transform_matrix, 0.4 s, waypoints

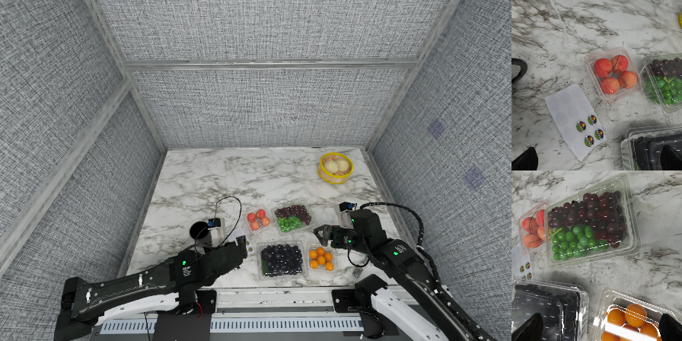R 190 -186 149, 53 43 -73, 12 -89 -44, 91. L 162 146 154, 73 -26 -64, -1 -93 36, 91. Camera -104 60 870, 63 0 -78, -1 -100 -1
right matrix: 0.842 0.117 0.527 0.190 -0.146 -0.891 0.430 -0.186 0.519 -0.439 -0.733 0.149; gripper: 0.091
left matrix: 0.688 -0.009 0.725 0.162 0.258 -0.932 -0.256 0.146 0.678 0.363 -0.639 0.154; gripper: 0.091

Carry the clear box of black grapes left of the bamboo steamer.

right matrix: 0.952 0.050 0.302 0.109 -0.160 -0.761 0.629 -0.128 0.261 -0.647 -0.716 0.137
left matrix: 0.755 0.048 0.653 0.075 0.408 -0.815 -0.412 0.058 0.513 0.578 -0.635 0.141
